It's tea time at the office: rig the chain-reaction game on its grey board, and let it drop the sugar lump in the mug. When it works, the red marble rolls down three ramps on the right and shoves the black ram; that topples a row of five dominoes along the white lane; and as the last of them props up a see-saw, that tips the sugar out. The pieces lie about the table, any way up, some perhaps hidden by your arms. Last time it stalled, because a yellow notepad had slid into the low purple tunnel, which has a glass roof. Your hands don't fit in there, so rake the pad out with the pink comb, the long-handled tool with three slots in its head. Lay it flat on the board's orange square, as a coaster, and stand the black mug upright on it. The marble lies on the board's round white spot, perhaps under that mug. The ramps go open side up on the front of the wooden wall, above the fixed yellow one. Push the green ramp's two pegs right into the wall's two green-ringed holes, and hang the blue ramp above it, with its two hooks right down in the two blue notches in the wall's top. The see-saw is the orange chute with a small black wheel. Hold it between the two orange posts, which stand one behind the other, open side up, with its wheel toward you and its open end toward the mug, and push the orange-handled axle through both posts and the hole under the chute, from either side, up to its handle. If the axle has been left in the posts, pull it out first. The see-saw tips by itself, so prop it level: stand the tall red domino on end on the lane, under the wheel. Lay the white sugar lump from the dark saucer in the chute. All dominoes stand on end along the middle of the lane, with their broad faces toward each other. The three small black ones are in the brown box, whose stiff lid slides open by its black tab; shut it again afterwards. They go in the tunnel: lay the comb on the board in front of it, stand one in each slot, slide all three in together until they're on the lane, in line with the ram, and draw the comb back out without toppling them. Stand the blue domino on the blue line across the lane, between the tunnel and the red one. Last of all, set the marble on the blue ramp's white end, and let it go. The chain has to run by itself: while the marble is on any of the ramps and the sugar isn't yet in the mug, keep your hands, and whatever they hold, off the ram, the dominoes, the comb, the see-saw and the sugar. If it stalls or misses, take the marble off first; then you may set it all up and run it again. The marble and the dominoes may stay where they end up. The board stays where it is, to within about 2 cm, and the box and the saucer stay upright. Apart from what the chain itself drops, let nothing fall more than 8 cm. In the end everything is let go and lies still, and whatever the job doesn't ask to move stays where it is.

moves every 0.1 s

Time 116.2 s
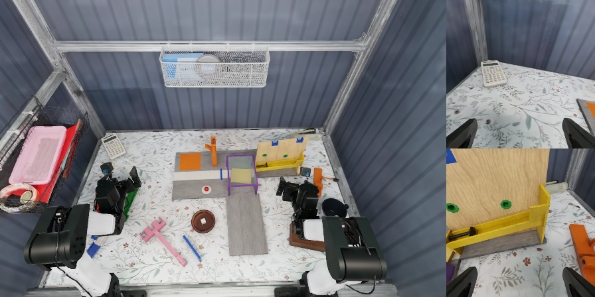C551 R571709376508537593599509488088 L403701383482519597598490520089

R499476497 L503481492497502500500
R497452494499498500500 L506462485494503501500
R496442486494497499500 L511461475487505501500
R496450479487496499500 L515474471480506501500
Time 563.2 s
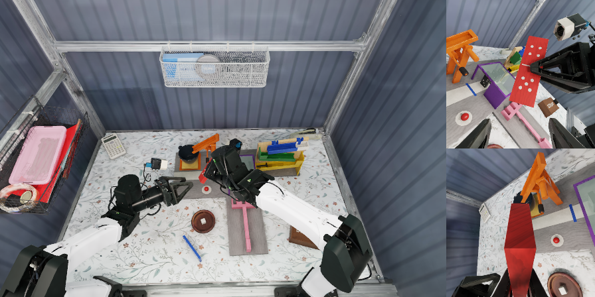C551 R491674367458560567578562493013 L471677355583515553552445435059

R502503504508500496490 L470511490489495513500
R504512509514502490490 L470521491483493518500
R506525513519503484490 L465522491480490521500
R506534512521503480490 L461517491480489523500
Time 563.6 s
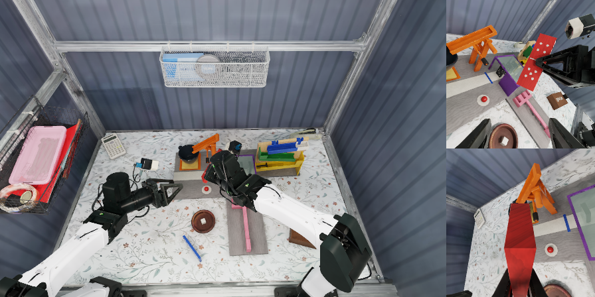C551 R493678369465556575583556497013 L462677352576531557564448444059

R505536513521503479490 L459520488478488523500
R505533513521504480490 L457525486475488524500
R505528514521505481490 L458530483473489524500
R505524513521505482490 L459531483473489523500
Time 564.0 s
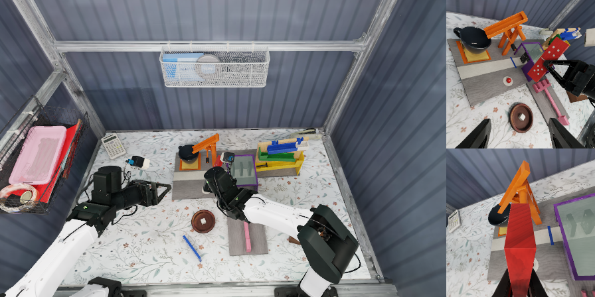C551 R494692372479549584593537502013 L451678351560554559580455460059

R506524512521505483490 L458528481473490523500
R507524511520504483490 L456526479473489524500
R506524510520504483490 L454521478474489524500
R504523509520503483490 L453517476475489524500
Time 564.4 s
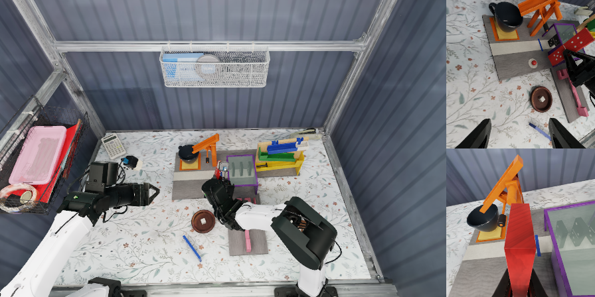C551 R496703376490538592598519503013 L440681348540575553592467477059

R501519511518502485490 L453515475475488523500
R500516513517501487490 L454514474476488523500
R500504510513501491490 L465513477480491517500
R498503510509500494490 L470511479482493515500
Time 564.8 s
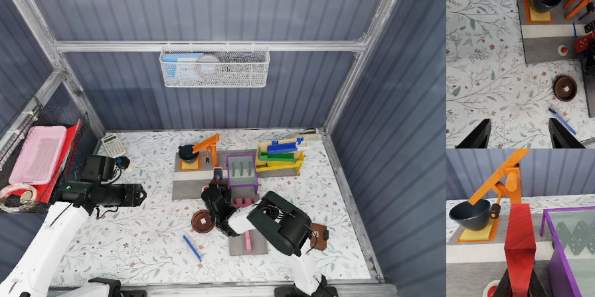C551 R495711379496527596600505503013 L430682344520588544598483491059

R496502511505499496490 L474510482484494513500
R493506512503499496490 L476507484485495512500
R493510511501499496490 L478506486487496511500
R496510508500499496490 L482505487488496509500
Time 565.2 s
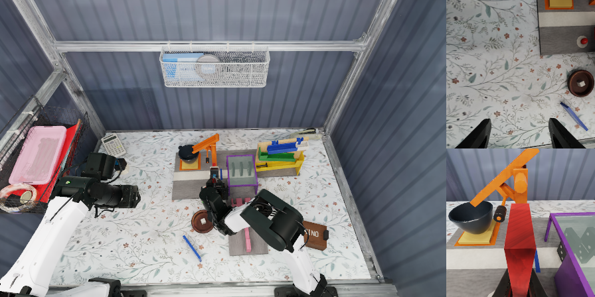C551 R493712383496524597600502504013 L425682342509592537600492496059

R499507505500499497490 L485503489490497507500
R501504502 L486500490492497506500
R500502501 L487498491493497506500
R500502501 L487497492494496506500
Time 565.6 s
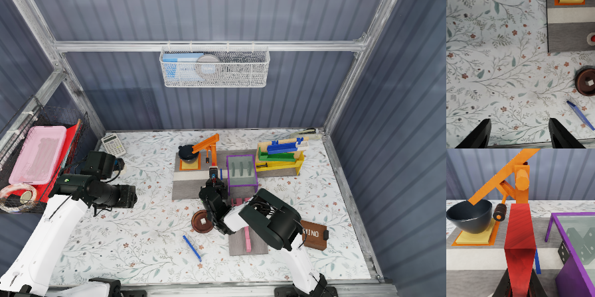C551 R493713383496524597600501504013 L423681341503593535600497498059

R500502501 L487496493494496505500
R500502501 L490499493493497504500
R500503501 L492501493493498503500
R501503500 L493504493493498502500
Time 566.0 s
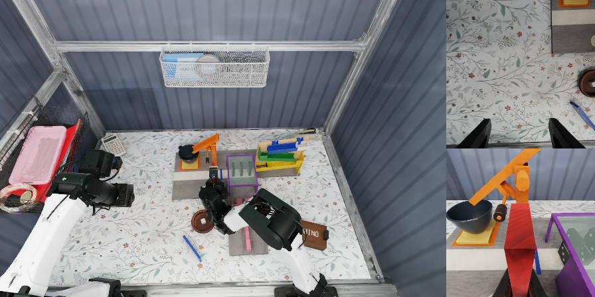C551 R493713383496524597600501504013 L421680341500593536600500499059

R501503500 L494504493493498502500
R501503500 L494504493494498501500
R501503500 L494504493494498501500
R501503500 L495504494494498501500
R501503500 L495504494494498501500
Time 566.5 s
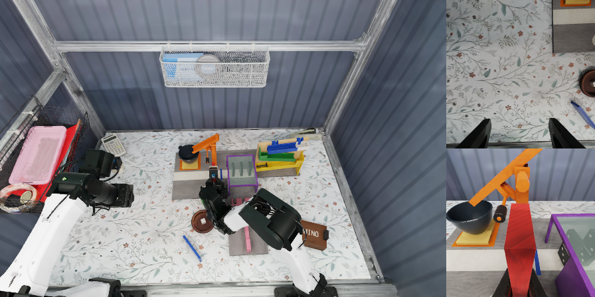C551 R493713384496524597600501504013 L421680341500594535600500499059

R500504500 L495504494494498501500
R500504499 L495504494494498501500
R500504499 L495504494494498501500
R500502499 L495504494494498501500
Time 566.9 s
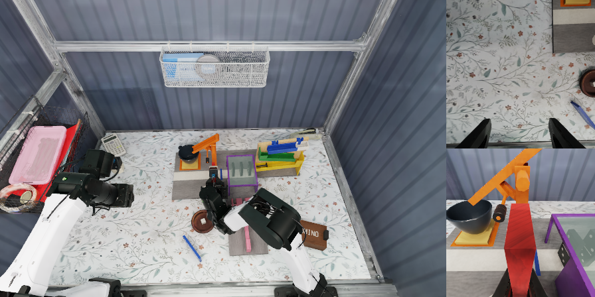C551 R493713384496524597600500504013 L421680341500594535600500499059

R500502499 L495504494494498501500
R500502499 L495504494494498501500
R500502499 L496503494495499501500
R500502499 L497502496496499501500
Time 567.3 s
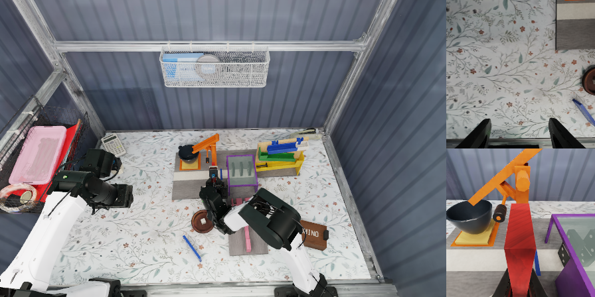C551 R493713384496524597600500504013 L420681340499595532600501500059

R500502499 L498501497
R500502499
R500502499
R500502499
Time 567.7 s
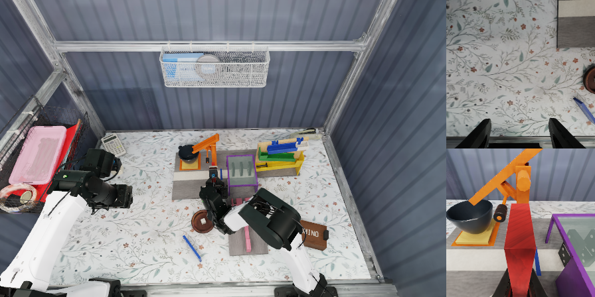C551 R493713384496524597600500505013 L420681339498595531600502500059

R501502499
R499505506
R497507514500500499490
R495510520499500497490
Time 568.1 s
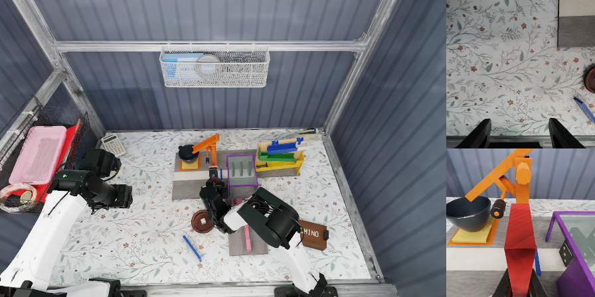C551 R493715386496525597600499504013 L420681339498595530600502500059

R493508524499500497490
R493504523
R495505521
R495504517
